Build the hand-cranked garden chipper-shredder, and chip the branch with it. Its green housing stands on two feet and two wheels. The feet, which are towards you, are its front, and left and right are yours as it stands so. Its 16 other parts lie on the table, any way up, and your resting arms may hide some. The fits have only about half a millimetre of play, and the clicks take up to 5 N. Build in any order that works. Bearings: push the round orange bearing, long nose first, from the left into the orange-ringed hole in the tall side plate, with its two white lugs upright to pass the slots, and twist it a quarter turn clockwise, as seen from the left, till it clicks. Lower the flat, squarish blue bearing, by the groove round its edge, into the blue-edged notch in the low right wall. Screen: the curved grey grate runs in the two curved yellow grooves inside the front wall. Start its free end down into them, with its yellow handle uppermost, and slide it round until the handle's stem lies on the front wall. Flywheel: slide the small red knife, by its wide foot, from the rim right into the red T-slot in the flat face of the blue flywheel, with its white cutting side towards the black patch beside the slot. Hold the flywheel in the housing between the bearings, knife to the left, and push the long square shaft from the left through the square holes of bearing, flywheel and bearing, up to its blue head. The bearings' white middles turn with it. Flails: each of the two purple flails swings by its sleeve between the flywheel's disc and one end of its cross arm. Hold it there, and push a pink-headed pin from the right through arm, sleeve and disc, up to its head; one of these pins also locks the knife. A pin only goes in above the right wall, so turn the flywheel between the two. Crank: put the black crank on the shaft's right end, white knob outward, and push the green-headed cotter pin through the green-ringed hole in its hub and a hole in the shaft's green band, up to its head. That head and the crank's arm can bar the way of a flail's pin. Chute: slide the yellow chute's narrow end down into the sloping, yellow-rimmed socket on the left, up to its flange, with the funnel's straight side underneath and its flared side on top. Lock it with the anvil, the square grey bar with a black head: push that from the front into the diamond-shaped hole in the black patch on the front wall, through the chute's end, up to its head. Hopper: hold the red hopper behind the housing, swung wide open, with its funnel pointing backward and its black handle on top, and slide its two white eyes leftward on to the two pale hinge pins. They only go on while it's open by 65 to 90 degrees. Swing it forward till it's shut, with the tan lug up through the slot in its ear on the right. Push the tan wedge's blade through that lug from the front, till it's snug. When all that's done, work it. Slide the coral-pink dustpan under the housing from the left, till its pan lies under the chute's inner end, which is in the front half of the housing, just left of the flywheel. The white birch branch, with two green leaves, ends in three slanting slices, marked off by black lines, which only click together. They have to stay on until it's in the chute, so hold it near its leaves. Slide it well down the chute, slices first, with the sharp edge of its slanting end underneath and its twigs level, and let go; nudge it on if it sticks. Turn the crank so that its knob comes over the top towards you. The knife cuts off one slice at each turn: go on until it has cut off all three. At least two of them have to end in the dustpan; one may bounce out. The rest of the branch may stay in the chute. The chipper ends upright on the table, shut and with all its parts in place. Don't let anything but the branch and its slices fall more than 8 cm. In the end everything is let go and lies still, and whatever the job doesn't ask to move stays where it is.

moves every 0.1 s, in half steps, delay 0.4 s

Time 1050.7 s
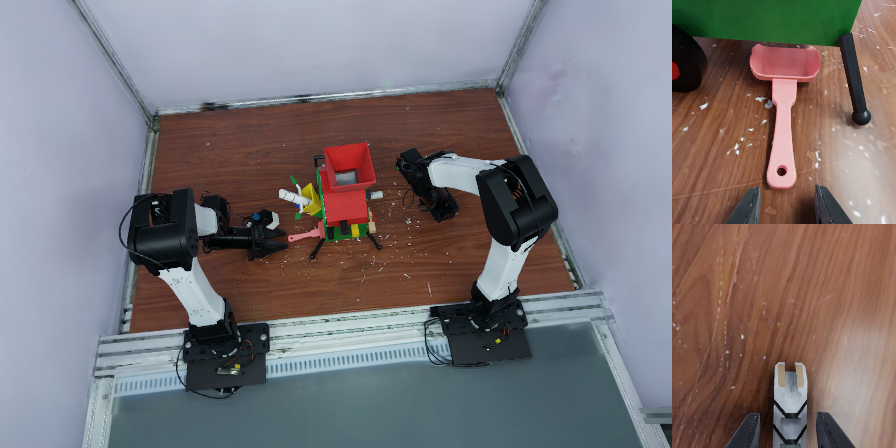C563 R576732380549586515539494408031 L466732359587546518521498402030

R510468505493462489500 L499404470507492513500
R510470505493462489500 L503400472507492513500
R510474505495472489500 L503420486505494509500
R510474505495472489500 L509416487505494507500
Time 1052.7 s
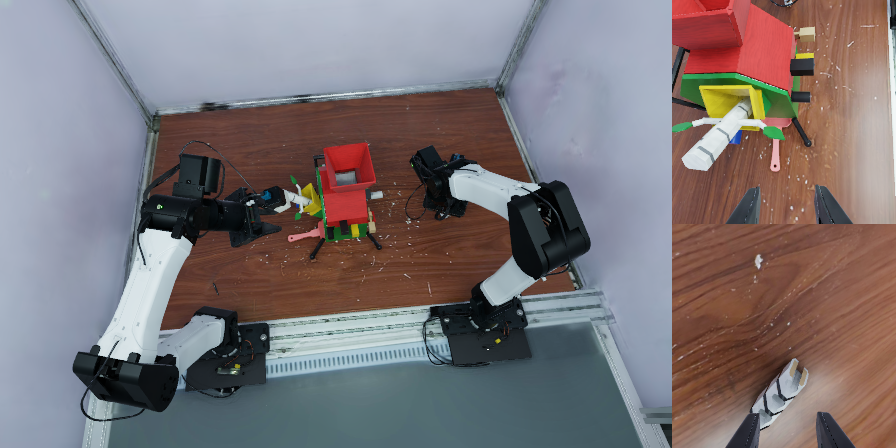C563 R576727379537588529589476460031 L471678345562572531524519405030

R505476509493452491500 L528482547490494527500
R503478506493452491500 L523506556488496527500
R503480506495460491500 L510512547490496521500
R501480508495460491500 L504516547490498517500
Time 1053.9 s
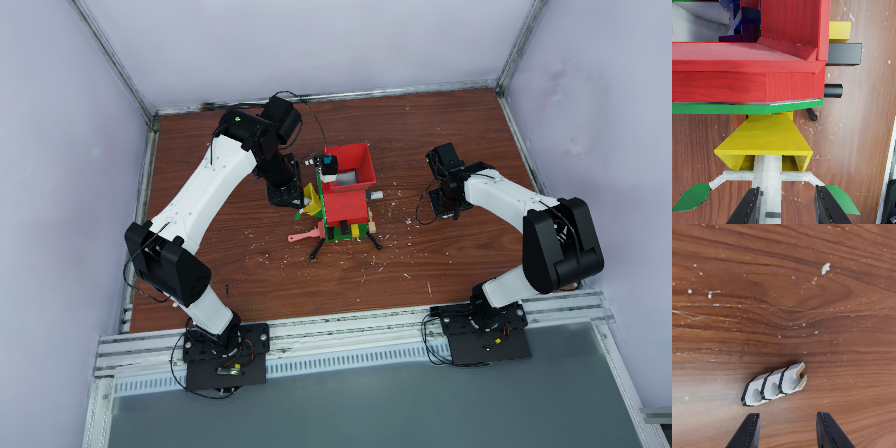C563 R577725378523592533594471516031 L482684361528596504515500401030

R501482506493448493500 L507466509511502491500
R499480508493444493500 L509468511511500491500
R497480508493444493500 L507474507509500493500
R497478508491444493500 L506482503507500493500
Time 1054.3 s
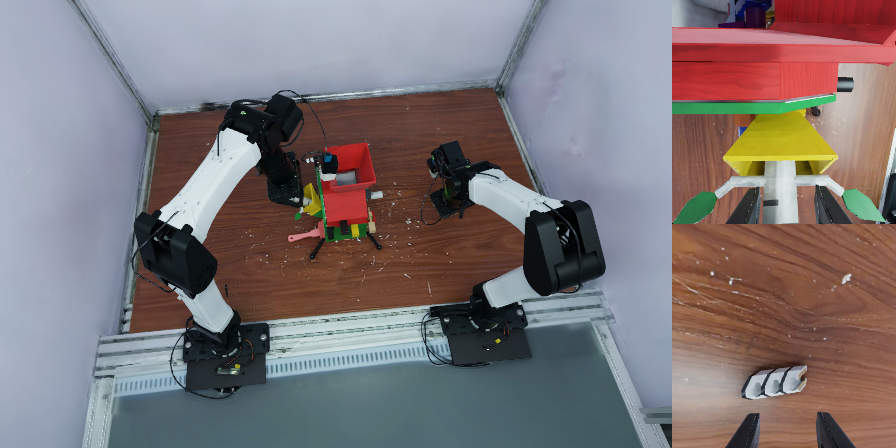C563 R577725378518593531589471535031 L481686362525597501514497401030

R497478508491444493500 L504486500505500494500
R497480510491442493500 L504488500505500494500
R497484506489442493500 L504490500505500494500
R498490504487442491500 L504490500
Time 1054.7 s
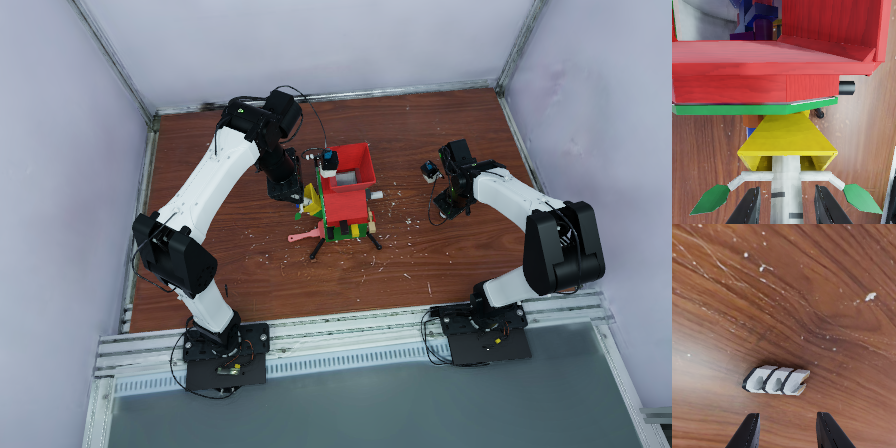C563 R577725377511595529577473558031 L481684363526596503514500401030

R498490502485442491500 L502496500
R498492504487444493500
R500492502487444493500
R500494500485444493500 L500504500
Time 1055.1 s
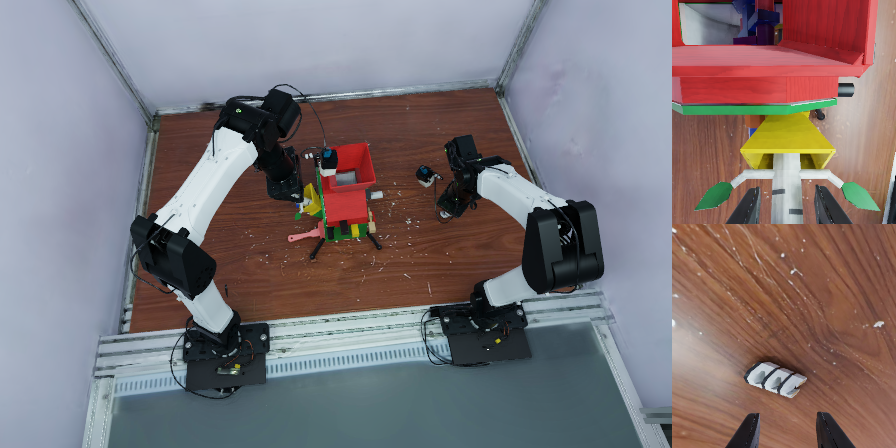C563 R577725378505597526556476579031 L482682363528596505514502401030

R500494500485442493500 L498504500
R500494500485442493500 L498504498
R500496498485444493500 L498504498
R500498496485444493500 L500504498
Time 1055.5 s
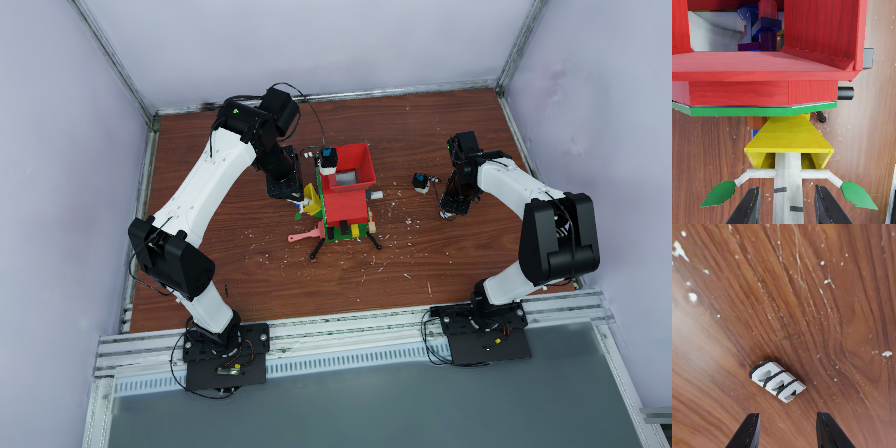C563 R577725378501598520533481593031 L482682364529595506514502401030

R500500496482444494500 L500504498
R502500496482444494505 L500504498
R502500496482444494505 L500504498
R503500492485448493500
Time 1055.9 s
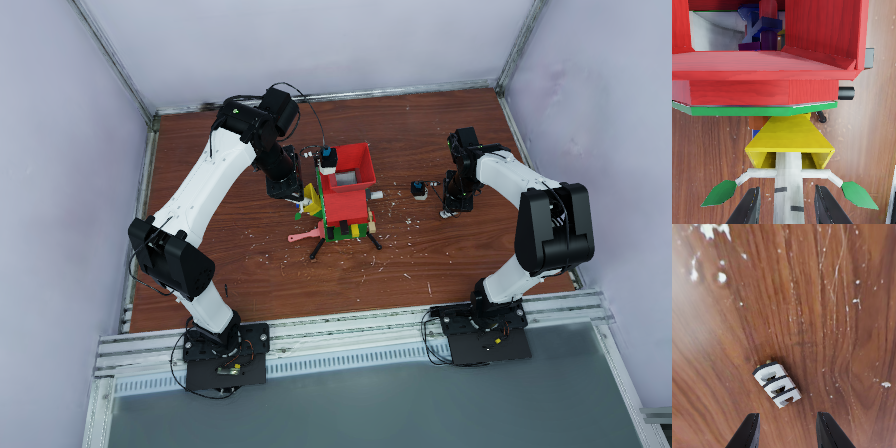C563 R577726379499599513506487599031 L482682364529595506514502401030

R503500490485454493500
R503502490488466495500
R503504494490478495500
R503506494492486495500
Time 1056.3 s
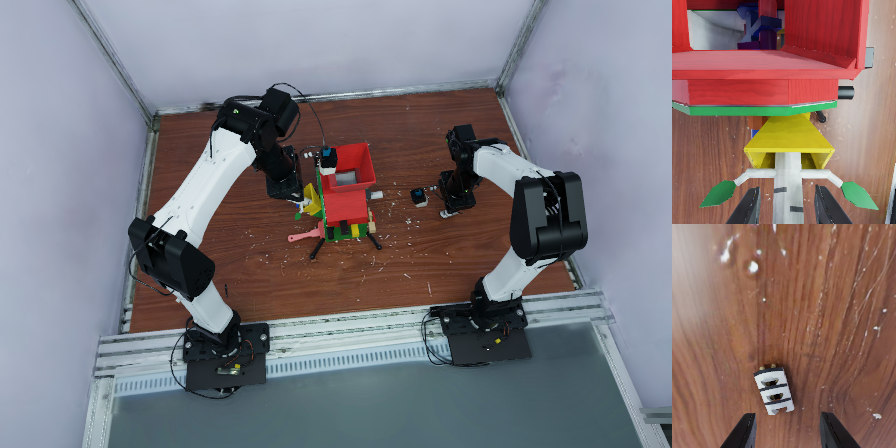C563 R577728380498600506481493598035 L482682364529595506514502401030

R503506494494490497500
R502502496494494497500
R503500494494496497500
R503500492494498497500
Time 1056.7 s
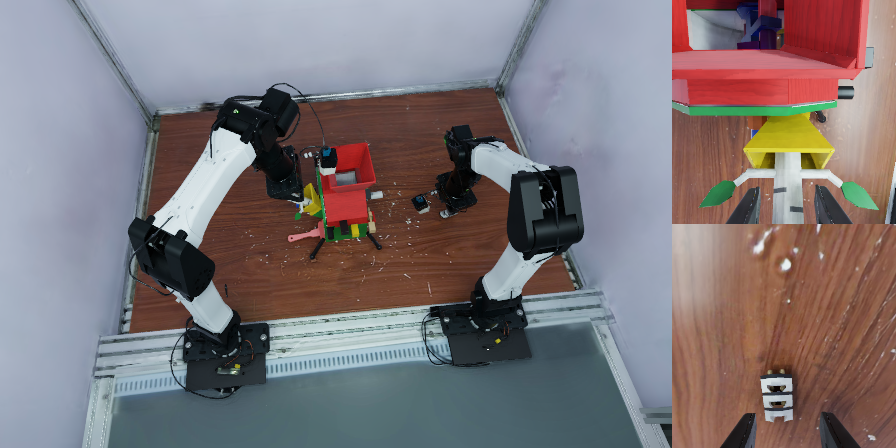C563 R577730379498600503468497595035 L482682364529595506514502401030

R505498492494498497500
R505496492494498495500
R505496492494498495500
R505496492494498495500
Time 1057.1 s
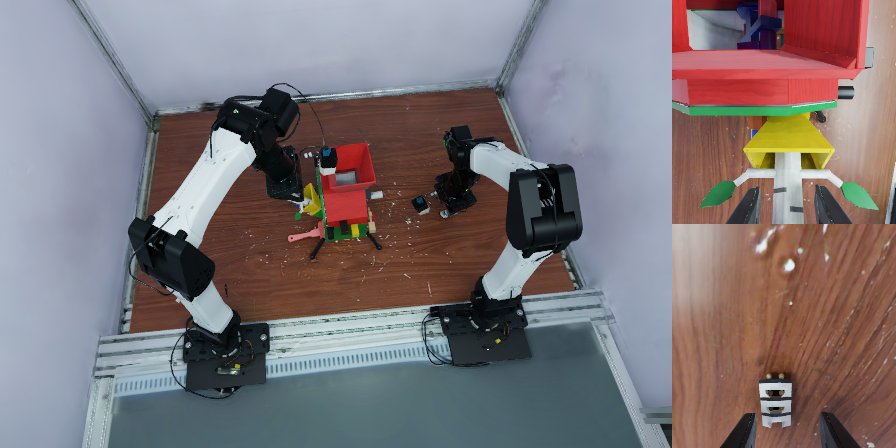C563 R577731380498600503466497594035 L482682364529595506514502401030

R505496494
R502494498
R502496500
hold
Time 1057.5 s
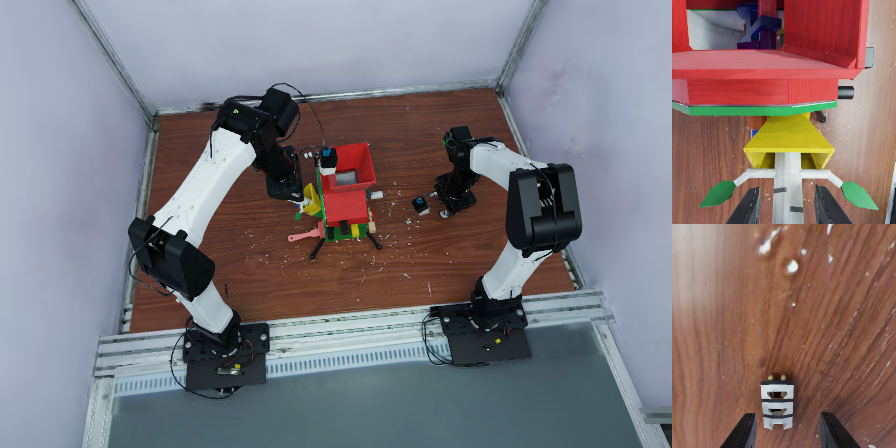C563 R577731379498600501466498594035 L482682364529595506514502401030

hold
hold
hold
hold
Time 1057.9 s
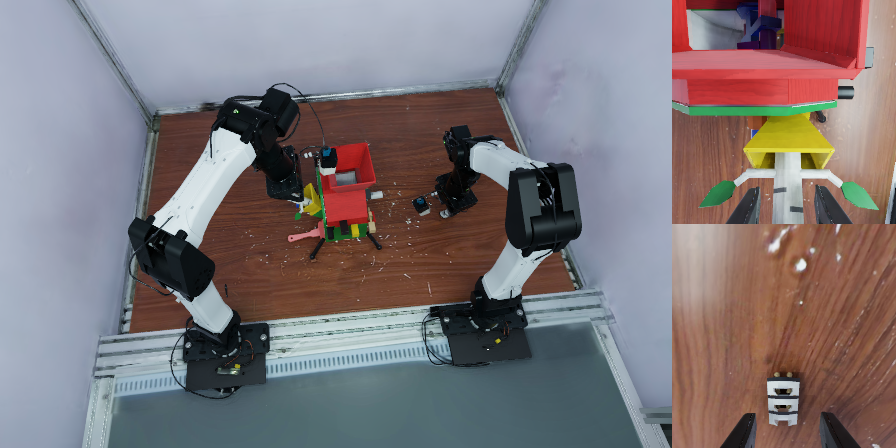C563 R577730379499600500466500594035 L482682364529595506514502401030

R498508500502500502494 L494512499498500500500
R496514498502500502494 L488520499496500498500
R494520495502500502495 L486522499
R495520493 L491506505503498494500
R497520494 L497498506507500493500
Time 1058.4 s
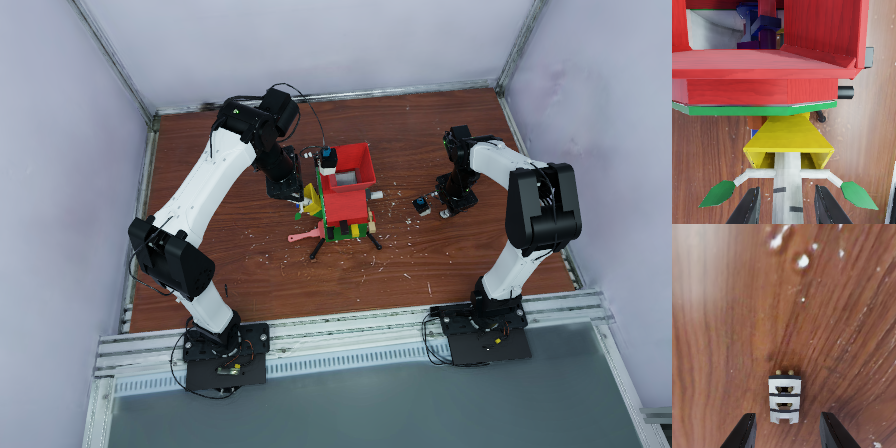C563 R577730379500600500466500594034 L482682363529596506514502401030

R494518495 L499494506509502493500
R495520493 L498496504509502493500
R495522493 L497492506509500493500
R495526493 L499486506509500493500
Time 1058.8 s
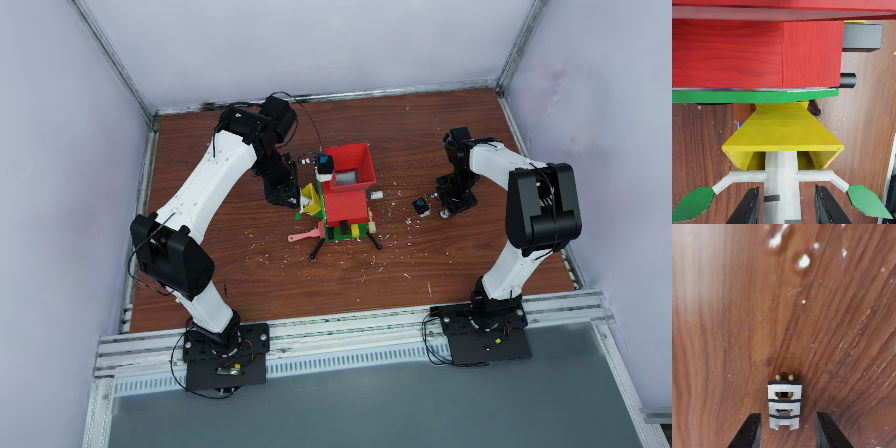C563 R577732379500600501466499594029 L479688362527596501515497401030

R494520495 L503482506509500493500
R494516495 L504482504509502493500
R494510495 L504482504509502495500
R495510493 L502482504509500495500
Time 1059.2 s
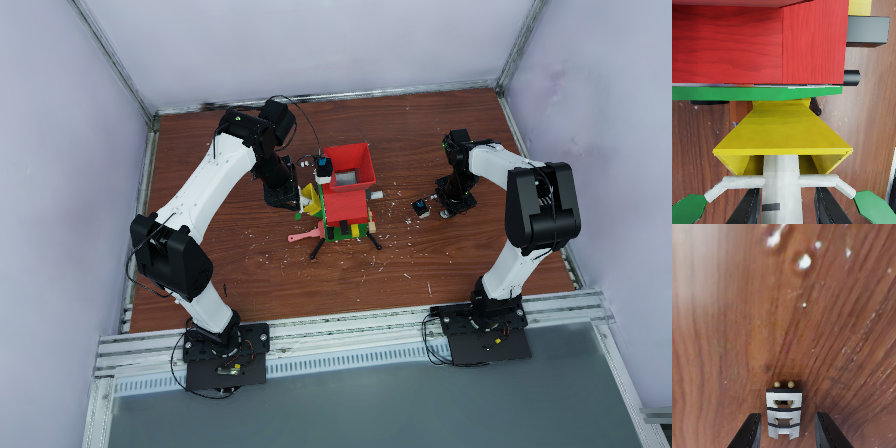C563 R577734379500600501466499594029 L479690362527596500515496401030

R495510493 L502484502507500495500
R495510491 L502488502504500496500
R497506494 L500494502
R496504498
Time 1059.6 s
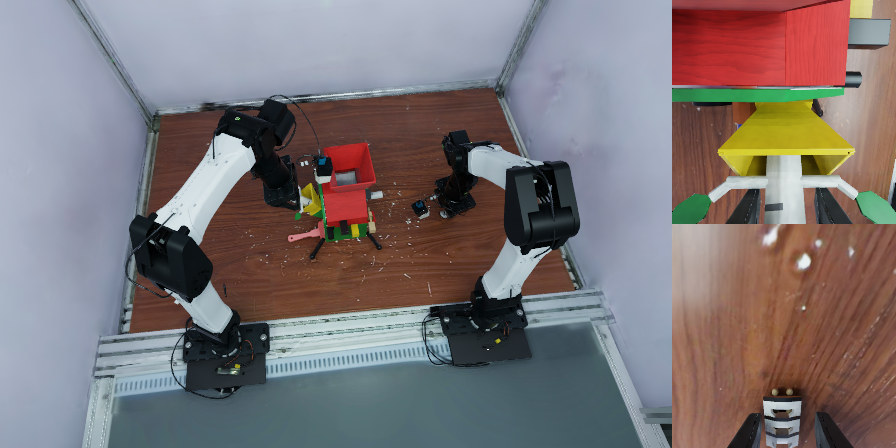C563 R577734379500600501466499594029 L479689363528596502514498401030

hold
hold
hold
hold
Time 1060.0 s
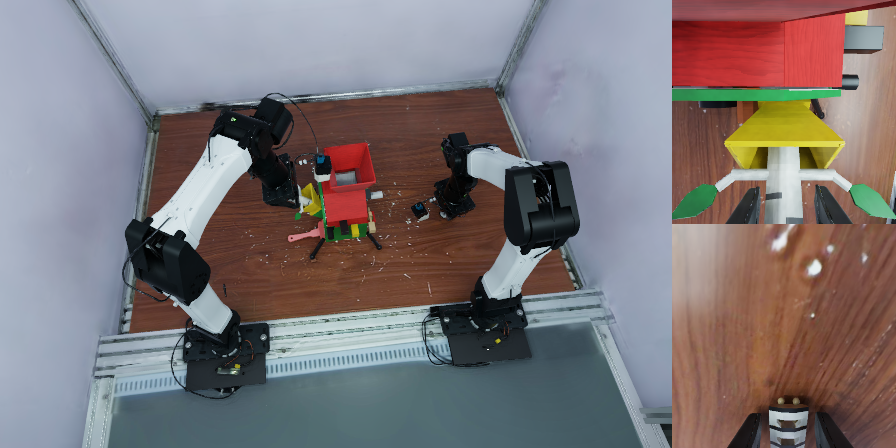C563 R577736378500600501465499594029 L479687362530595504514499401030

hold
hold
hold
hold
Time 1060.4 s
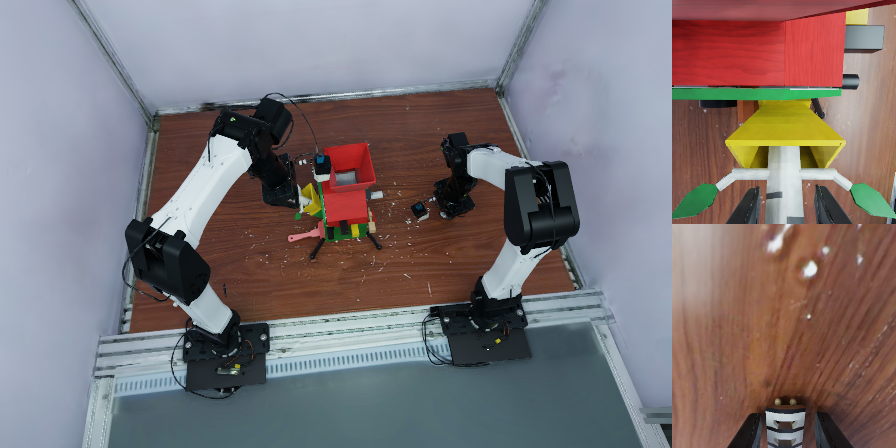C563 R577736378499600501465499594029 L479687363530595504514499401030

hold
hold
R500500498 L500502502
R498500498
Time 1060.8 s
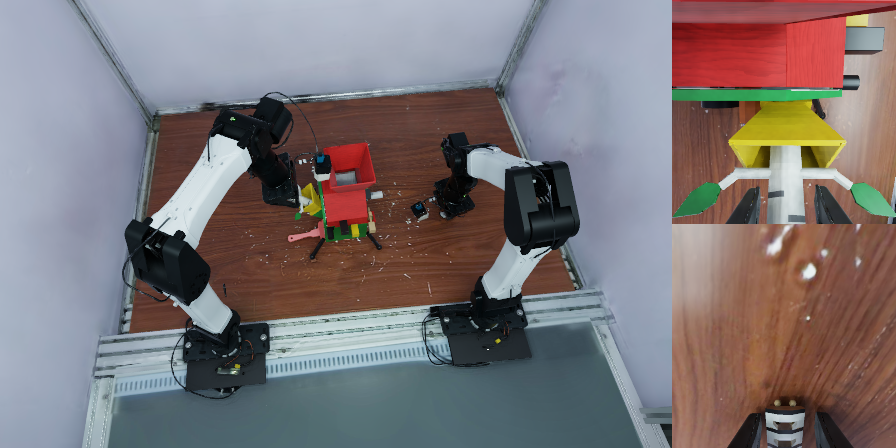C563 R577736378499600501465499594029 L479687363530595504514500401030

R498500498498500500495 L500504502500500500494
R496500498498500500495 L500506502500500500494
R498500498500500500495 L500506502498500502495
L500506502
L500506502
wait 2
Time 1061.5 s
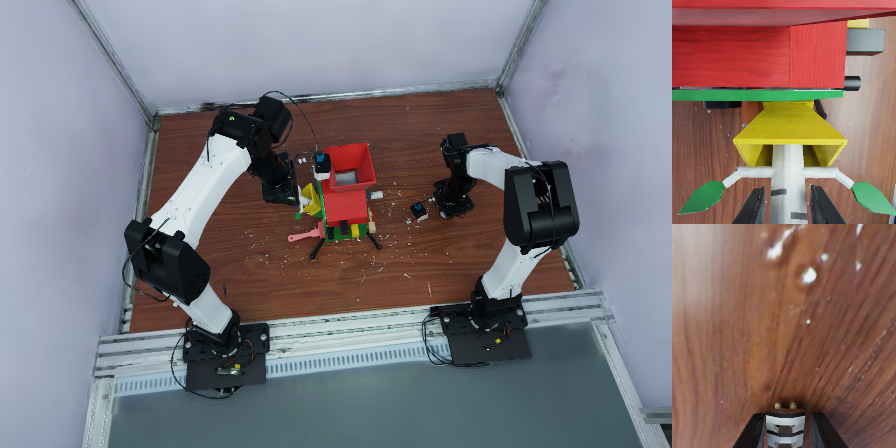C563 R576736378499600501465499594024 L479687363530595505514500401024

hold
hold
hold
hold
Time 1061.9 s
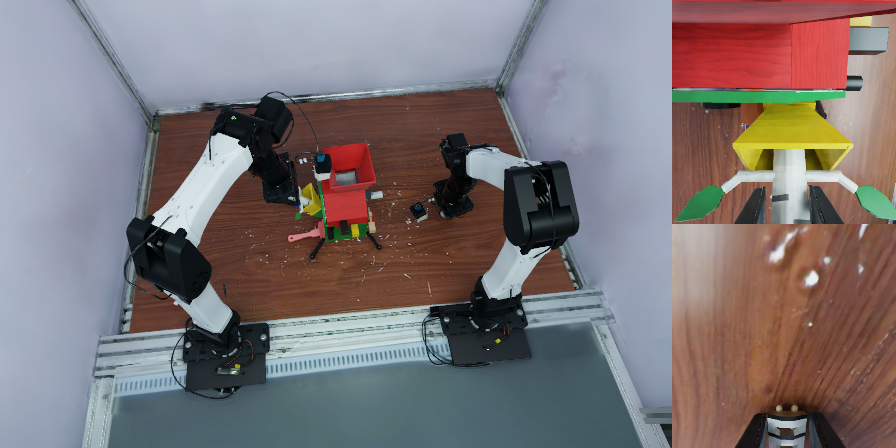C563 R576736378499600500465499594023 L479687363530595504514499401023

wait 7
R500498500500500500495 L500500500502500500495
R500498502500500500495 L500500500502500500495
hold
hold
hold
hold
R500498500500500500495 L500500500500500500494
R500498500500500500495 L500500500500500500494
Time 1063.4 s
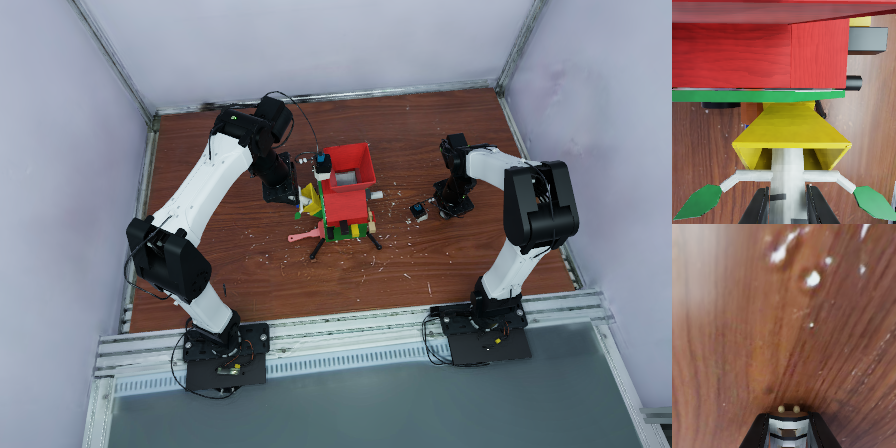C563 R576736378499600500465499594020 L479687363530595504514499401020

R500498502500500500495 L500500500502500500495
R500498502500500500506 L500500500502500500505
hold
R500498502500500500490 L500500500500500500490
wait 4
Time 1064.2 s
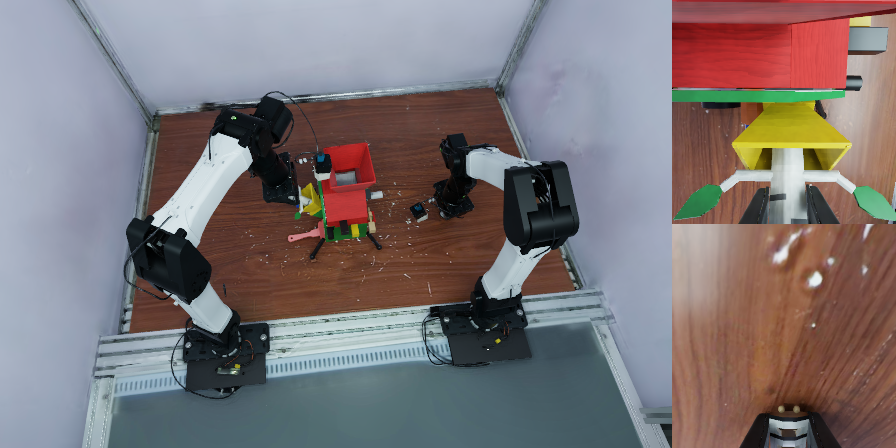C563 R576736377499600500465500594020 L479687363530595504514499401020

hold
hold
hold
hold
